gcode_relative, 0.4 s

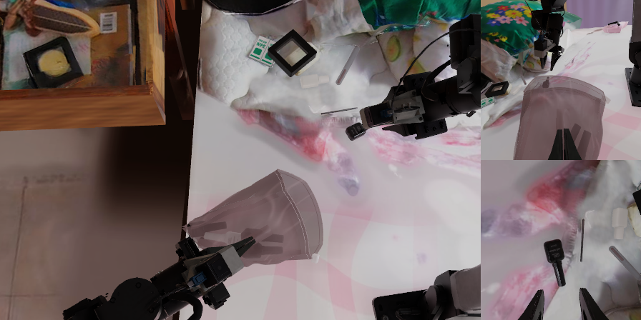R 332 -291 72, 19 44 -88, 96 11 26, 36. L 140 -13 151, 40 -90 -15, -91 -38 -14, 3. Camera 67 7 815, 29 -4 -96, -15 -99 0

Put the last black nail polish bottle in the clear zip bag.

T1 G91 G1 X10.0 Y0.5 Z-34.1 A0.1 B1.9 C0.0 S37.5
T2 G91 G1 X-0.1 Y0.1 Z-0.3 A0.0 B0.0 C0.0 S0.0
